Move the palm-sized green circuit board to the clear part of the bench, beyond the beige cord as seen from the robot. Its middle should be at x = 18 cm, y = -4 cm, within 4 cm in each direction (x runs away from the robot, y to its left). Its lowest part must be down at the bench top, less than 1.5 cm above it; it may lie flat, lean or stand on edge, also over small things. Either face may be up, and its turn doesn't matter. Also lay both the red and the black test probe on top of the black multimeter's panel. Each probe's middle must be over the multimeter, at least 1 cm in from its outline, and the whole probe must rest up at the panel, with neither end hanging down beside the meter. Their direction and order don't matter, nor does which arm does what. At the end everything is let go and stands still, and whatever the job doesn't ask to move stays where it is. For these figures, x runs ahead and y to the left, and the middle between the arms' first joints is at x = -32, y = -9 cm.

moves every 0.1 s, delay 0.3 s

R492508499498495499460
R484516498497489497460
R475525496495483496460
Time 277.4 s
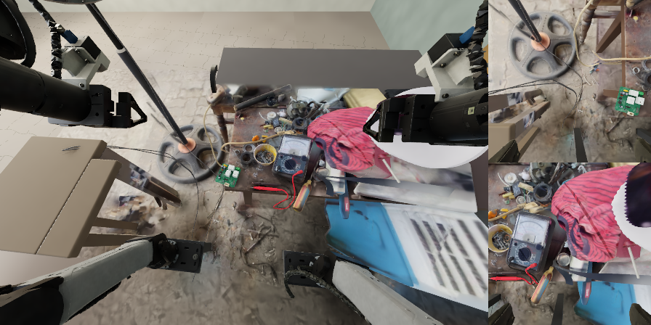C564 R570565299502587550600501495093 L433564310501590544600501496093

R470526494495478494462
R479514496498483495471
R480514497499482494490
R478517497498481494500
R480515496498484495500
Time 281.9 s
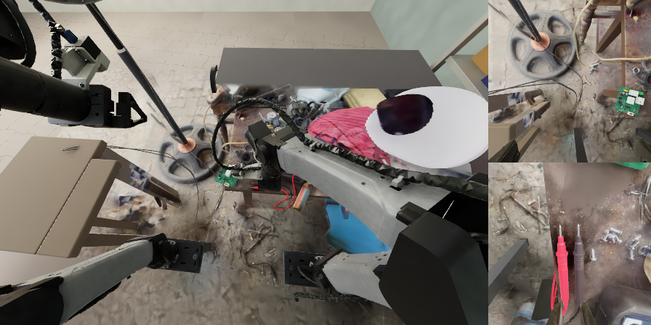C564 R513632290498600499511501599016 L433564310501590544600501496093

R503502492497499498500
R502501493497499498500
R502500496
R501500498
hold
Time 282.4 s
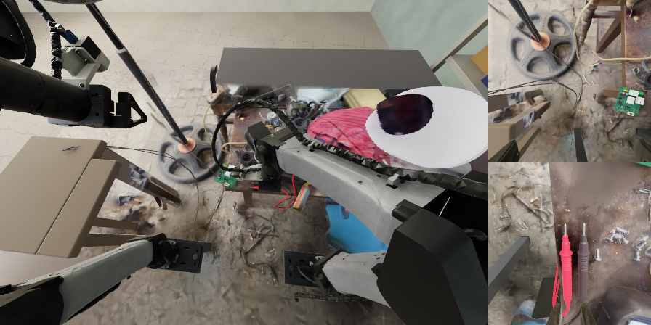C564 R514633288499600496509504600016 L433564310501590544600501496093

hold
R500499502
R499499502
R499499502
R499499502
R499499502
R499499502
R499499502
R500505502
R500510502
R501513502
R501513501
R502513499
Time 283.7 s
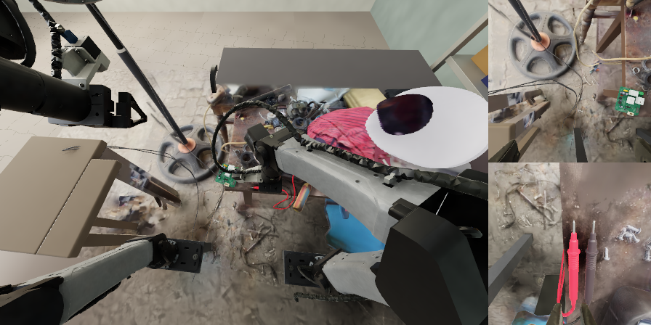C564 R514634287501600494509505599016 L433564310501590544600501496093

R502512500
R502513500
R502513500
R502513500
R502510500
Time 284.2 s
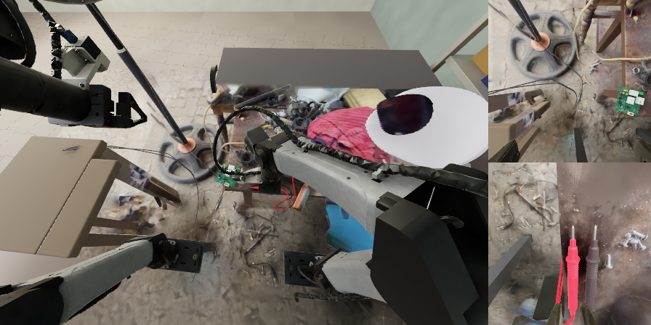C564 R514638287500600495509505599016 L433564310501590544600501496093

R502507500
R501505500
R502505499
R502505499
R502505498
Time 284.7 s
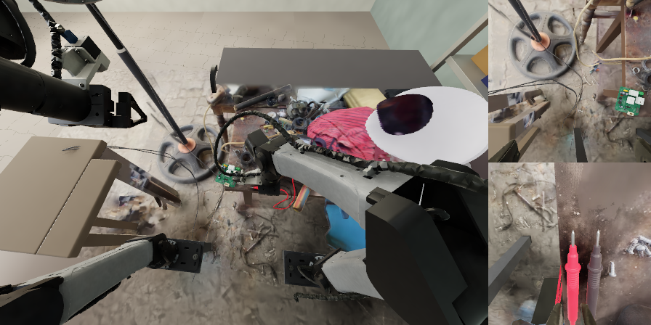C564 R514640287500600495509505599016 L433564310501590544600501496093

R502503499
R501502500
hold
hold
hold
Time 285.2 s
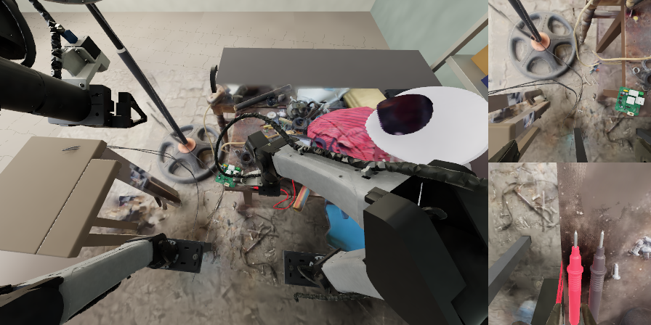C564 R514641287500600495508505600016 L433564310501590544600501496093

hold
R501502500
R501505501
R501508501
R501509501
R500509502
R500508503
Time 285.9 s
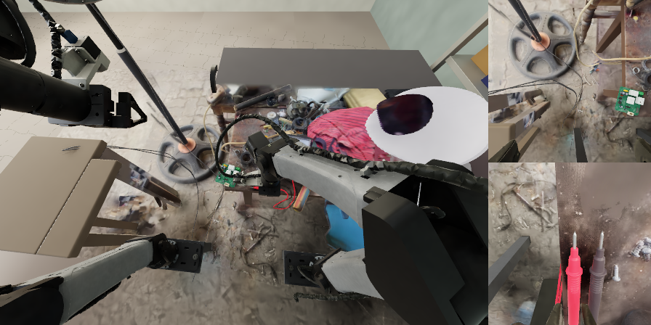C564 R515642287500600495508505600016 L433564310501590544600501496093

R499505503
R500503502
hold
hold
hold
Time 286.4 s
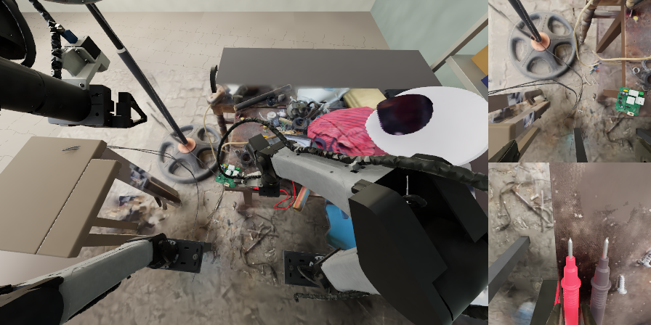C564 R515645287500600495508505600016 L433564310501590544600501496093

hold
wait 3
R500500499500500500484
R500500499500500500484
R499500500500500500490
R500500499500500500490
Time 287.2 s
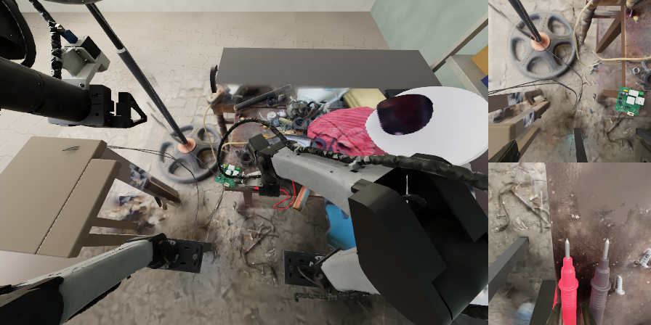C564 R515645288500600495508505600010 L433564310501590544600501496093

R500500500500500500490
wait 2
R500489499
R500478500
R501456501
R501434504
R509424514
R520426518
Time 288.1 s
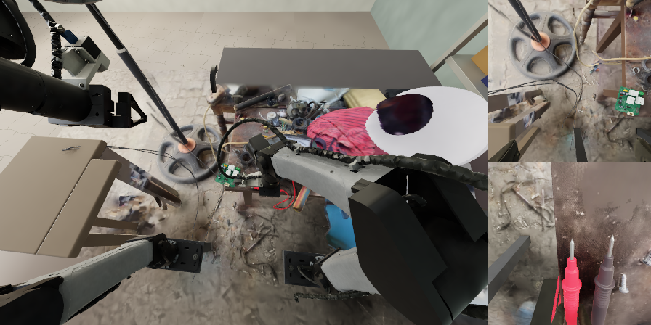C564 R516643287502600493509507599010 L433564310501590544600501496093

R527446514
R526462508496498498490
R517479499496497498490
R509488495496497498490
R503493495497497499490
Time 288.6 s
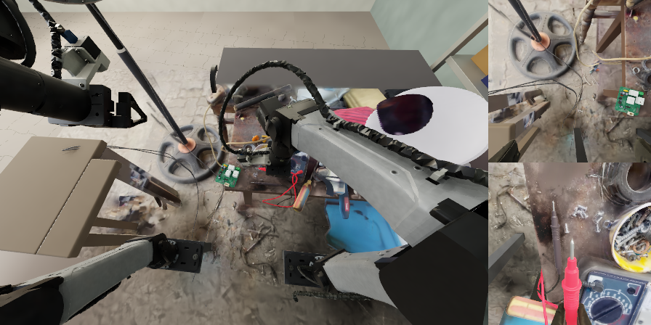C564 R521619297499600499511501599010 L433564310501590544600501496093

R500493498
R499493500
R499493501
R499494501
R500497500
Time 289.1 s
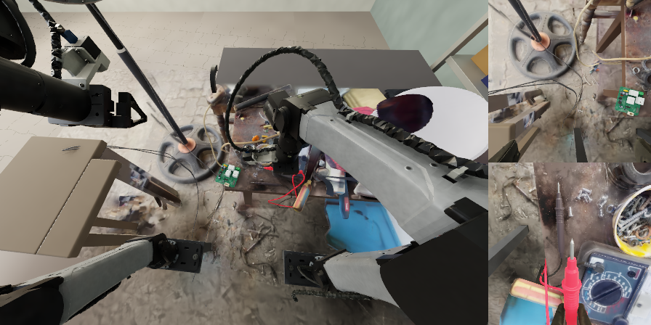C564 R523618296500600495509505599010 L433564310501590544600501496093

hold
hold
hold
hold
hold
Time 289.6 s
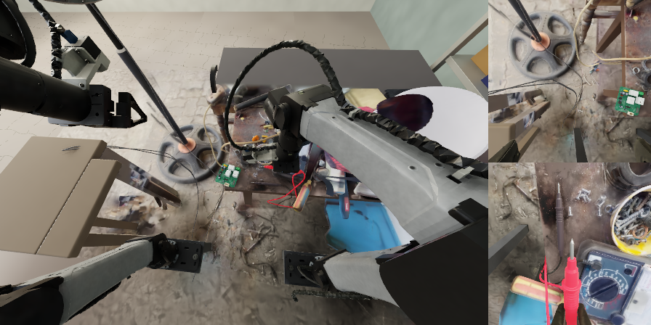C564 R523616296500600495508505600010 L433564310501590544600501496093

R504499509501498499490
R510498517501496497490
R517497529501493495490
R523497534501490493490
R524498534500489492490
R526500533500488491490
R526502533499487490490
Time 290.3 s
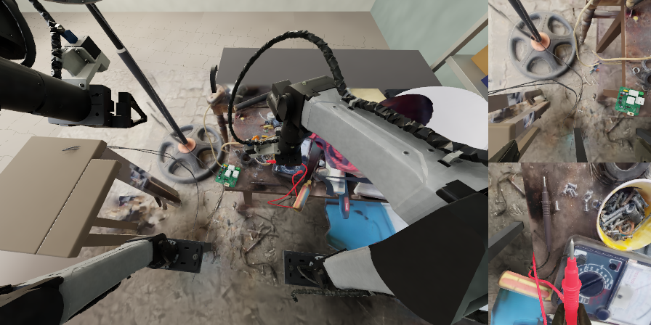C564 R527615304503600496504503600010 L433564310501590544600501496093

R526504532499487490490
R527508532499487490490
R526510530499487490490
R525511528499488490490
R517508518499491493490
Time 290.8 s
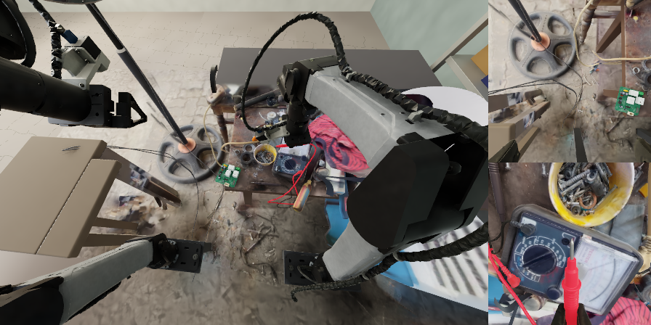C564 R536616319512599498492503600010 L433564310501590544600501496093

R513511512500494495490
R510514508500496496490
R510517509501497497490
R509520508500498497490
R507517505
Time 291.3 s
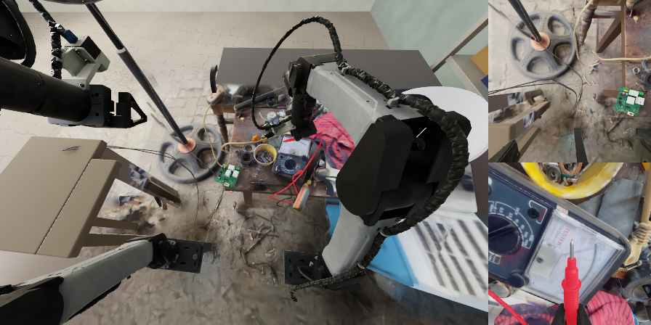C564 R543619326518598499482504598010 L433564310501590544600501496093

R506516503
R505515501
R505516500
R505516501
R505517501
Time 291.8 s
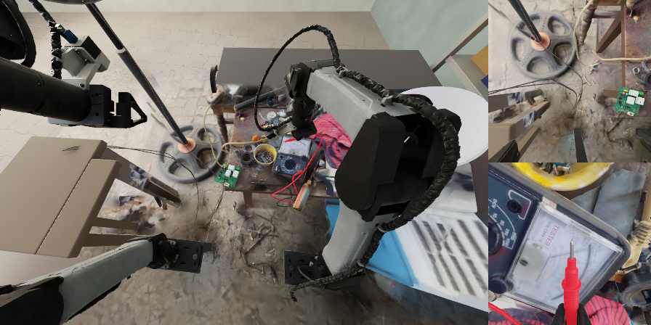C564 R544624328519598499481504598010 L433564310501590544600501496093

R505516501
R505514500
R504511500
R503509499
R503508499
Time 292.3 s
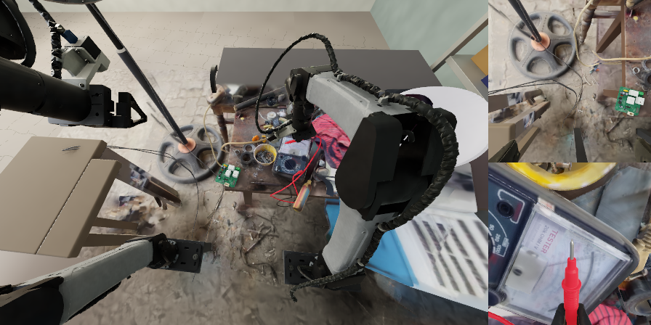C564 R545627328519598500481504598010 L433564310501590544600501496093

R503508498
R503507498
R502505499
R501502500
hold
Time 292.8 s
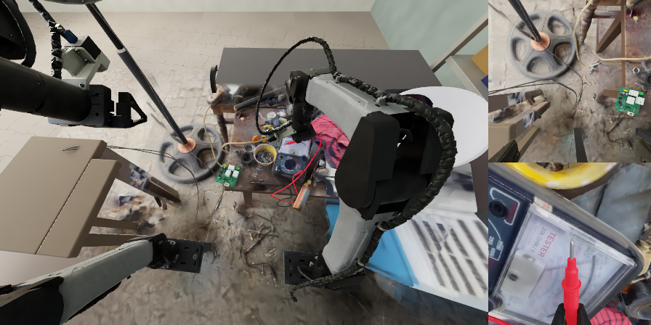C564 R546628328520598499481505598010 L433564310501590544600501496093

hold
R501501501500500500515
R501501501500500500515
R500501501500500500512
R499499499
hold
